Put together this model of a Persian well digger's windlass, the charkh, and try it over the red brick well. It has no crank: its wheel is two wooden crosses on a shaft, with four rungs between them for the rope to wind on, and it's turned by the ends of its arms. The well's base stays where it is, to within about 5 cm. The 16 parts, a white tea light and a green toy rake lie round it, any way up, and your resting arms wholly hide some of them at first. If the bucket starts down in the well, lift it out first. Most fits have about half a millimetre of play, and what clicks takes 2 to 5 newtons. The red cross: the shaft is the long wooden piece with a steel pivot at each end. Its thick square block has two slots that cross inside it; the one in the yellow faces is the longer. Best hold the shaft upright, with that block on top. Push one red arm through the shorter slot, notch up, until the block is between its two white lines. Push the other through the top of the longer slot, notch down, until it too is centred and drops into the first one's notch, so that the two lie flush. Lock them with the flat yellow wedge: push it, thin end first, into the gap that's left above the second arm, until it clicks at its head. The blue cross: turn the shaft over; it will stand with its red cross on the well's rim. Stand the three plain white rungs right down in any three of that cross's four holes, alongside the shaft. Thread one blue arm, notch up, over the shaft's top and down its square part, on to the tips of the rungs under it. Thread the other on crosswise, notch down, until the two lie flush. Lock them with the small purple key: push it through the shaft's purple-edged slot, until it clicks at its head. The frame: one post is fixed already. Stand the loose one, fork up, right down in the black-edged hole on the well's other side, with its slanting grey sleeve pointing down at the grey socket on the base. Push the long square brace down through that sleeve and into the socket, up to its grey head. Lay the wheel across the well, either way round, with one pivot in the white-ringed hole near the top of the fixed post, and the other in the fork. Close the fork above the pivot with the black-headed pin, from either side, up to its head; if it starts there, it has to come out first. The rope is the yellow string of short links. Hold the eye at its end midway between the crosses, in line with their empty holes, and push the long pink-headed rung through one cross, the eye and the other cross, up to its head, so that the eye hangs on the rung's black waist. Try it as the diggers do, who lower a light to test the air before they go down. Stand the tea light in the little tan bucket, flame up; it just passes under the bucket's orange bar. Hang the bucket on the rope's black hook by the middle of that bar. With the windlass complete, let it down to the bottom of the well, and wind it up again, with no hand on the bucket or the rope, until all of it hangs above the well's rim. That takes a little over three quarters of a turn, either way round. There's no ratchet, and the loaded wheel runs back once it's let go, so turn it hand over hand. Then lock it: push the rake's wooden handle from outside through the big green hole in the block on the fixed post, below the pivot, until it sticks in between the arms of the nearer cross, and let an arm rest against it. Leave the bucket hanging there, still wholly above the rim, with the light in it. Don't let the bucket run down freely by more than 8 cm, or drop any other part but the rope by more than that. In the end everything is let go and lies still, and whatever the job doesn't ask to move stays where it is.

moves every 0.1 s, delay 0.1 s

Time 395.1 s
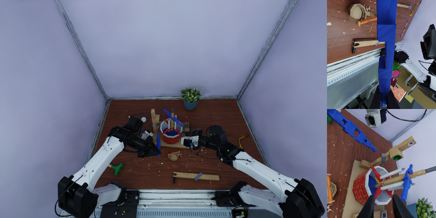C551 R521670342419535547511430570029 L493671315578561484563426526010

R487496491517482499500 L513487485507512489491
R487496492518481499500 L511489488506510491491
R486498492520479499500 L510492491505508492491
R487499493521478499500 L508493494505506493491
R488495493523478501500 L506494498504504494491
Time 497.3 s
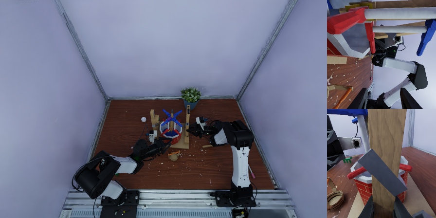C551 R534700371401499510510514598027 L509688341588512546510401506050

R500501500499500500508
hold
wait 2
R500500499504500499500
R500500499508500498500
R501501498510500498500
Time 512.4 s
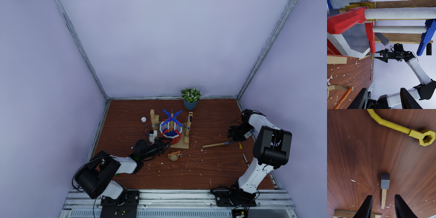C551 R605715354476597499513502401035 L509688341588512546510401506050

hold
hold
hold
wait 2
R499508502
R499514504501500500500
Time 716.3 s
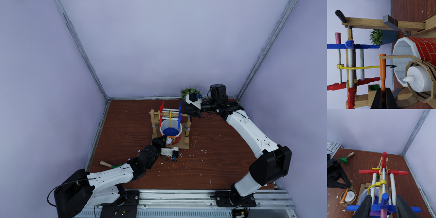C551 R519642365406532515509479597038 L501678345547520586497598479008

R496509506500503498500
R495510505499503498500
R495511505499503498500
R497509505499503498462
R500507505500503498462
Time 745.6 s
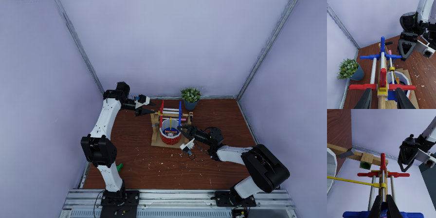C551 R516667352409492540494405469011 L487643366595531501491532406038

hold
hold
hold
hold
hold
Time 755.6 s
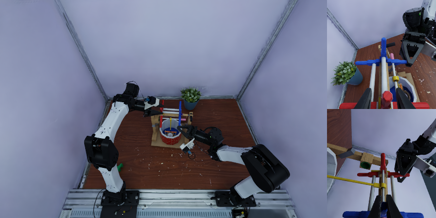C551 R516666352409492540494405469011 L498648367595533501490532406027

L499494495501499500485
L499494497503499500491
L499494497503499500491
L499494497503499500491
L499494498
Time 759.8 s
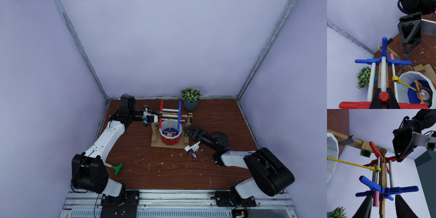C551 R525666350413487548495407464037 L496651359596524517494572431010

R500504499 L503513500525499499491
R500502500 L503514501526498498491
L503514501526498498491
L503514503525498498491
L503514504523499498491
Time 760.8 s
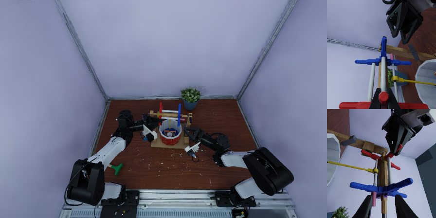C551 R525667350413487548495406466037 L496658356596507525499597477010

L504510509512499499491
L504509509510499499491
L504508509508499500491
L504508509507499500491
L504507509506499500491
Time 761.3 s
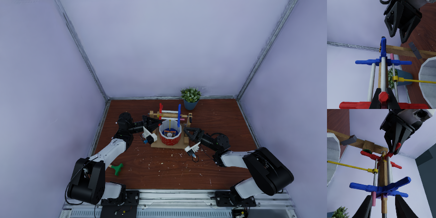C551 R525667350413487548495406466037 L496659355596504526500599484010

L504507509506499500491
L504507509506499500491
L503506509506498500491
L502505509504497500491
L500504510502495500491
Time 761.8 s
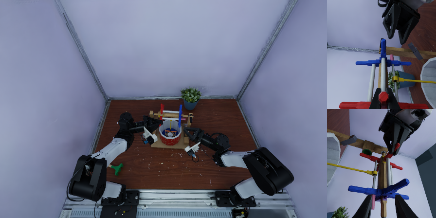C551 R525667350413487548495406466037 L497660355597503523500599489010

L498503510500495500491
L498503509499495500491
L498502509498495500491
L498502508498495500491
L498502508498495500491
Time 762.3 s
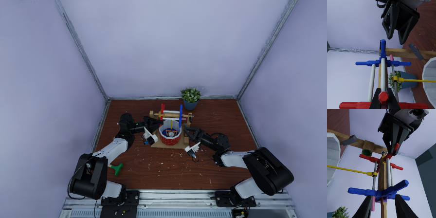C551 R525667350413487548495406466037 L497660355597502522500600491010

L498502507498496500491
L498502507498496500491
L498502507498496500491
L498502507498496500491
L497502506498497500491
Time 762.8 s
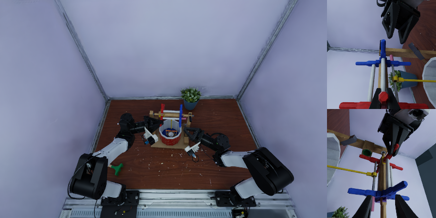C551 R525667350413487548495406466037 L497660356597502523500600492010

L497502506498497500491
L497502506498497500491
L498502505498497500491
L498502505498497500491
L498502505498497500491
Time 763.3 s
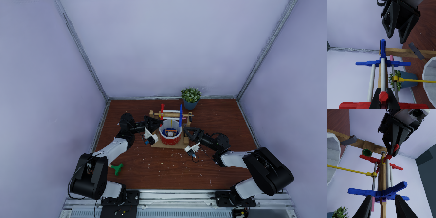C551 R525667350413487548495406466037 L497660356597502523500600492010

L497502506498497500491
L498502505498497500491
L498502505498497500491
L499502504498498500491
L499502504498498501491
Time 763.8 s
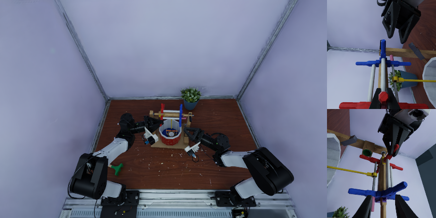C551 R525667350413487548495406466037 L497660356597502524500600492010

L498502504498498501491
L499502504
L499502504498498501491
L498502504
L499502504
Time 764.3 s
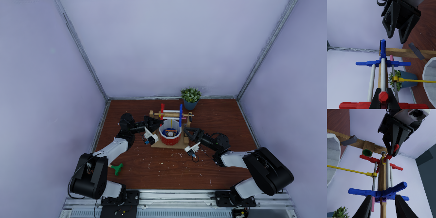C551 R525667350413487548495406466037 L497660356597502524500600492010

L498502504
L498502504498498500491
L499501503498498500491
L499501503498498500491
L498501503498498500491
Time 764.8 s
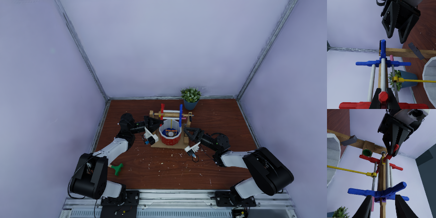C551 R525667350413487548495406466037 L498660356597502524500600492010

L498501503498498500491
L499501503498498500491
L499501503498498500491
L498501503498498500491
L498501503498498500491
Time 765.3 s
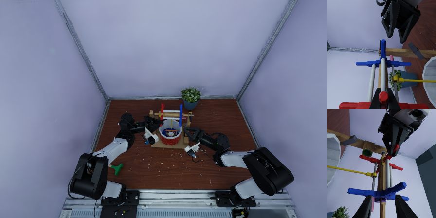C551 R525667350413487548495406466037 L498660356597502524500600492010

L498501503498498500491
L498501503
L498501503
L498501503
L498501503
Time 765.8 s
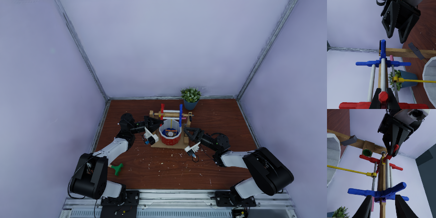C551 R525667350413487548495406466037 L498660356597502524500600492010

L498501503
L499501503
L499501503
L499501503
L499501503
L498501503
L498501503
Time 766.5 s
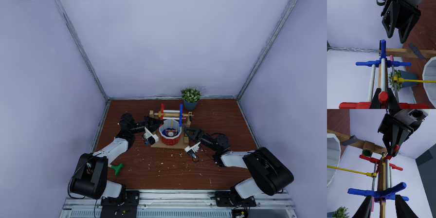C551 R525667350413487548495406466037 L498660356597502524500600492010

L498501503
L499501503
L499501503
L498501503
L499501503
L499501503
L498501503
L498501503
L499501503
L499501503
L499499502495499500491
L500496501492500501491
L499493501486500501491
L499491501482500502491
L499490501478501502491
L498489502476501502491
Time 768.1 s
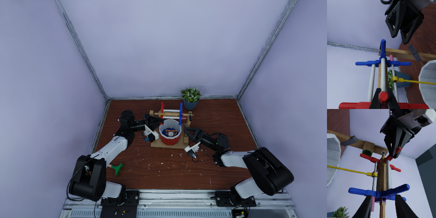C551 R525667350413487548495406466037 L498658357597507524499597477010

L498489502476501502491
L497489502476501502491
L497489503476501501491
L497490504476502501491
L497490504477502500491
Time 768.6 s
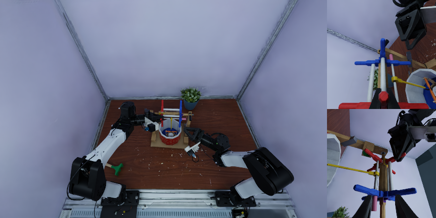C551 R525667350413487548495406466037 L498654359596518521496584446010

L497491505477502500491
L496491506477502500491
L496491506477503499491
L496492507477503499491
L496493507477503498491
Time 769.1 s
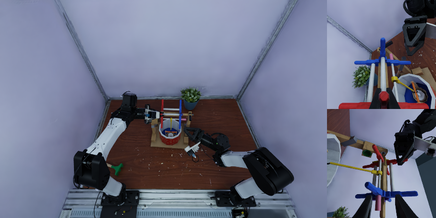C551 R525667350413487548495406466037 L498650362595528514494561421010

L496495505477503498491
L495496503477503498491
L496497503483503497491
L496496503488503496491
L497497501494503495491
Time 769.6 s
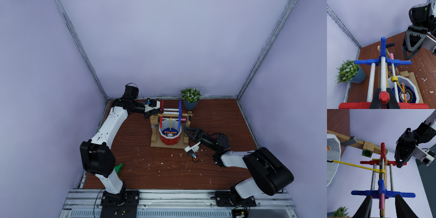C551 R525667350413487548495406466037 L498648365594534506493536407010

L498497500497503495491
L498498499499503494491
L499498499499503494491
L499498498499503494491
L499498498500504494491
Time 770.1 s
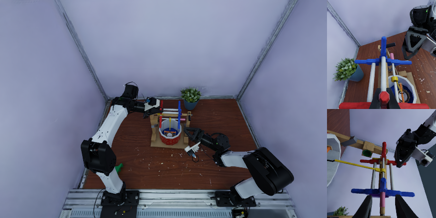C551 R525667350413487548495406466037 L497648366594535506494532406010

L499499499500503495491
L500499498500503495491
L501499498501503496491
L501499498501502497491
L502499499
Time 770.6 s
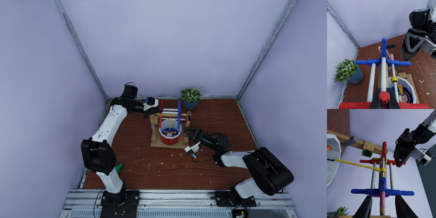C551 R525667350413487548495406466037 L497648366595531504494531405010

L502499499
L502499499
L502499499
L502499499
L502499499
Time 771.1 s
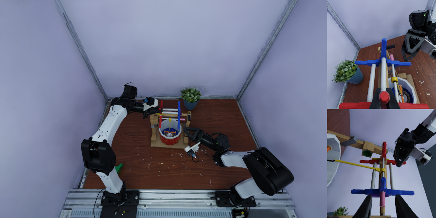C551 R525667350413487548495406466037 L496648366595530504494532405010

L502499499
L502499499
L502499499
L502499499
L502499499
L502499499
hold
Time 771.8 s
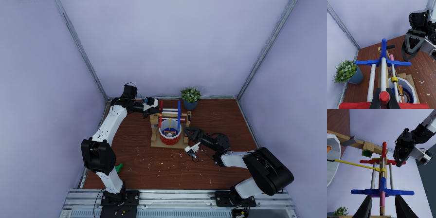C551 R525667350413487548495406466037 L496648366595530504494532405010

hold
hold
hold
hold
hold
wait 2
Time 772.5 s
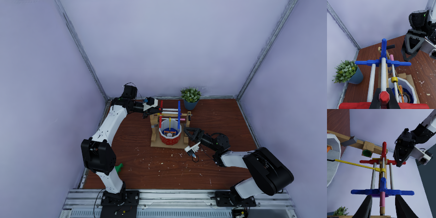C551 R525667350413487548495406466037 L496648366595530504494532405010

hold
hold
hold
hold
hold
hold
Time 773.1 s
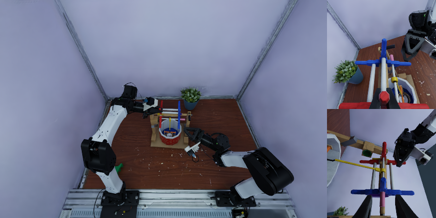C551 R525667350413487548495406466037 L497648366595530504494532405010

hold
hold
hold
hold
hold
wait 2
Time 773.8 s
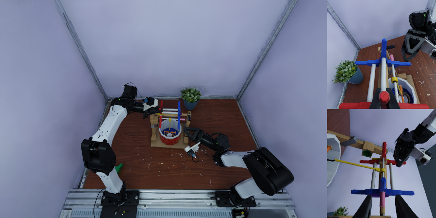C551 R525667350413487548495406466037 L497648366595530504494532405010

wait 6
R492499504499499501500
R487499507499498501500
R486499508
R487499507
R489499507
R489499508498500500500
R493501508
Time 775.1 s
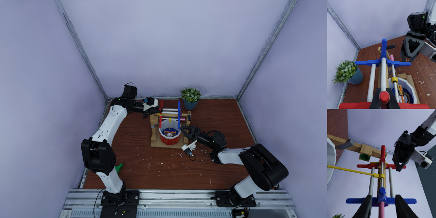C551 R520666352412486545497406465037 L497648366595530504494532405010

R493501506
R492502505498501500500
R490502506
R491502507
R494501506499501500463
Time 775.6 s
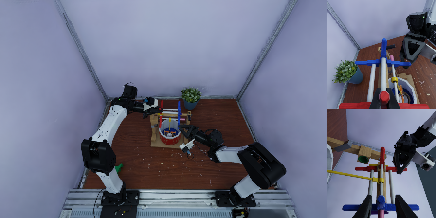C551 R517666353411487544497406466037 L497648366595530504494532405010

R497501505499501500463
R498502504499501500485
R498500503500501500490
R499500503500501500490
R499500503500501500490
R499500503
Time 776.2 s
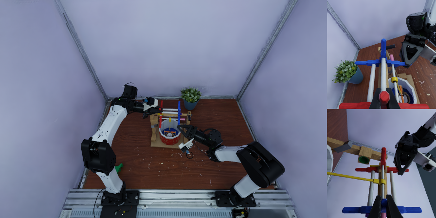C551 R516666354411487544497406466011 L497648366595530504494532405010

R499500503
R499500503
R499500502
hold
hold
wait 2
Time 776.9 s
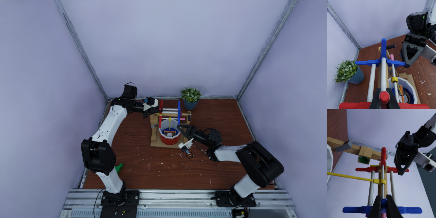C551 R516666354411487544497406466011 L497648366595531505494532406010

hold
L500500499499501500518
L500500499499501500518
L500500498499501500514
L500503495493500500500
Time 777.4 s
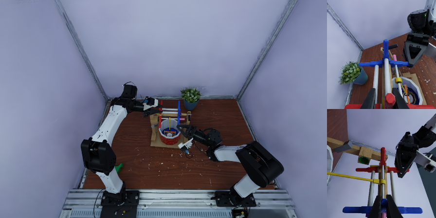C551 R515666354411487544497406466011 L497647368595530506494539408026

L499505494491500500500
L499505494491500500500
L490502494492500500500
L482499494493500500500
L474495495496500500500
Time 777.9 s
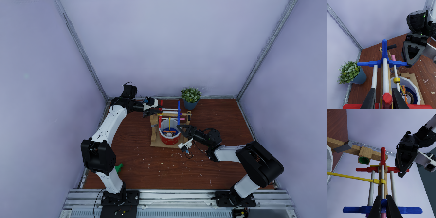C551 R515666354411487544497406466011 L496647367595531506494536407026

L470495495498501499500
R501498499496500501490 L474496492501502499512
R501495498492500500490 L478495488504502499512
R501491497485500501490 L488497486511501498506
R501488497479500501490 L495496486517501497500
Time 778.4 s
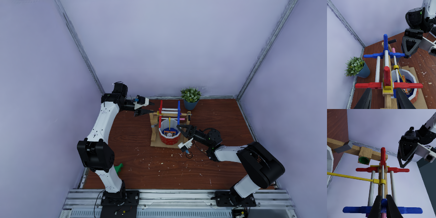C551 R515666354411489545496405469011 L485644367594532509495540409038

R501486497475500502490 L499497485523500496500
R501485498473500502490 L501494489528500495500
R501485499472500503490 L500499492530499495500
R501485500471500503490 L500502494530499495500
R501485502471500503490 L499505494531500495500
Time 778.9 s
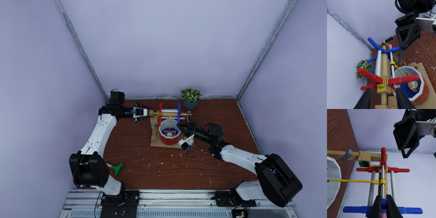C551 R515661353411501546498400499011 L484647361595526517497562421038

R501485502471500503490 L497504493532500495500
R500486503471500503490 L496504491532501496500
R500486503471499503490 L495505489532501497500
R501487504471499503490 L496505488532501499500
R501488505471499503490 L497507487532501500500
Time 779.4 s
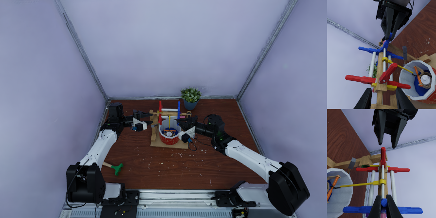C551 R515654355412516544501406535011 L483654357596516525500583445038

R502489506472499503490 L499504489533500501500
R502490507472498503490 L501502492534499501500
R503491508472498503490 L507501494527500501500
R503491508472498503490 L513502495520501501500
R503493509472498503490 L511499497513500501500
